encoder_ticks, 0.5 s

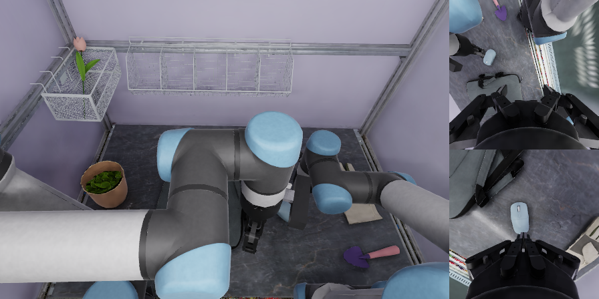R joints -217 -101 139 -128 -90 -42, 328 -177 96, 0 0 -100, 65 -76 0, 1. L joints -204 -117 115 -89 -90 17, 140 1 320, 0 -2 -100, -96 28 -1, 85. Camera -101 80 862, 64 -2 -77, 0 -100 3
-426,900,3634,590,1022,1573,1,-268,721,3355,1031,1027,2245,85

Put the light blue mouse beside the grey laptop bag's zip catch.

-396,940,3620,563,1022,1567,70,-268,721,3355,1031,1027,2245,85
